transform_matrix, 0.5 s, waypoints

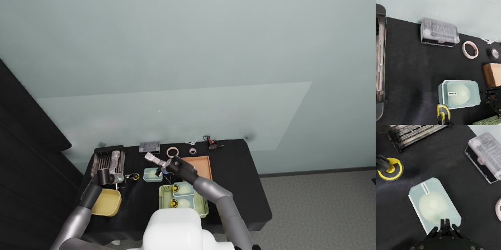R 559 175 110, 37 50 -79, 85 -53 7, 0. L 514 324 125, 50 -34 -80, -1 -92 38, 2. Camera -86 -53 1283, 67 0 -75, -4 -100 -3
right matrix: 0.378 0.848 0.371 0.559 0.692 -0.525 0.495 0.175 0.615 0.070 -0.785 0.110; gripper: 0.000
left matrix: 0.865 -0.009 0.502 0.514 0.186 -0.923 -0.336 0.324 0.466 0.384 -0.797 0.125; gripper: 0.002

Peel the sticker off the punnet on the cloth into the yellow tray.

right matrix: 0.080 0.911 0.405 0.561 0.823 -0.290 0.489 0.127 0.563 0.294 -0.772 0.100
left matrix: 0.866 -0.001 0.501 0.424 0.188 -0.926 -0.327 0.459 0.464 0.377 -0.801 0.119; gripper: 0.000
